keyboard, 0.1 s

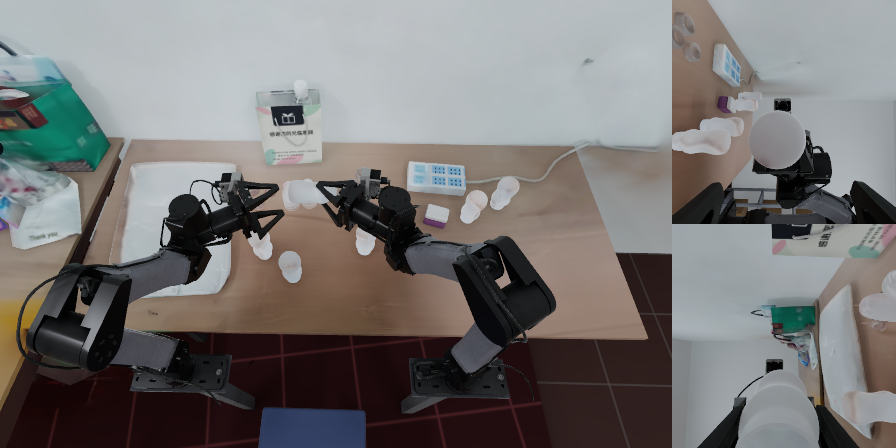R -32 692 487, -83 4 55, 3 100 -4, 50. L -137 684 459, 89 1 45, 1 -100 1, 92. Camera 914, -1 86 51, 100 1 0

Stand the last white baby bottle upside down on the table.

R> x5
